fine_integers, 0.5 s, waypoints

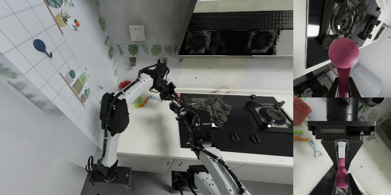R 320 -140 218, 94 32 -12, 30 -62 73, 18. L 364 -133 205, -7 -77 -63, 31 -62 72, 15. Camera -84 -16 718, 65 9 -75, 8 -100 -4
31976,-13993,21839,17853,11571,18354,1812,36416,-13329,20486,22449,3174,-2480,1527

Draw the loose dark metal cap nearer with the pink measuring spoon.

31446,-14406,21149,17804,11696,18563,0,36244,-12264,21537,22433,3204,-2531,5002
